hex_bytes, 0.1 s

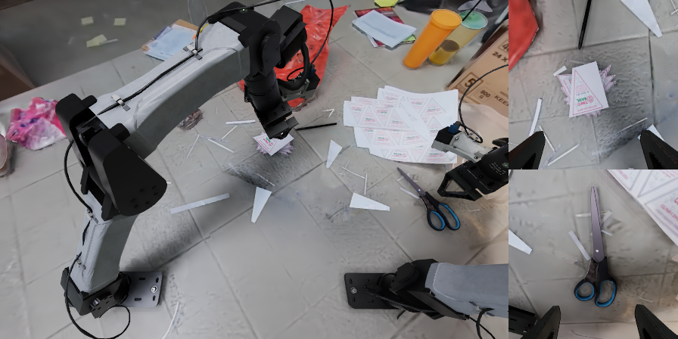R 462 456 167, -2 100 -3, 89 3 45, 70. L 46 416 323, 25 96 13, 41 1 -91, 91. Camera 552, -1 91 42, 100 1 0

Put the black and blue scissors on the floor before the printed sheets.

7FC7FD7FB8008008003D380080080D7F57FF803001
